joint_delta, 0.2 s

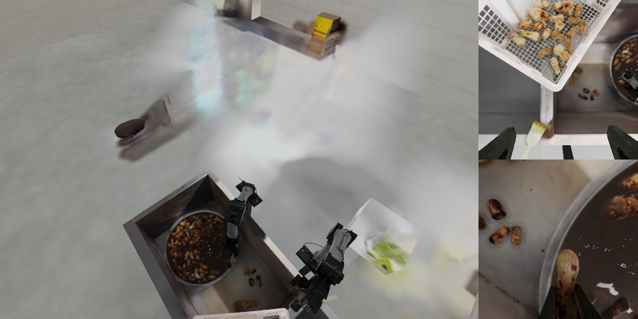R joints 32 147 66 8 -3 -13, 341 -74 -200, 22 20 -96, 71 -70 1, 19. L joints 13 77 99 -84 7 11, 275 345 312, 49 -1 -87, 1 -100 2, 92. Camera 532 257 1447, -37 -47 -80, -78 62 0

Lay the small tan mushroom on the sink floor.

R627563599482603730496
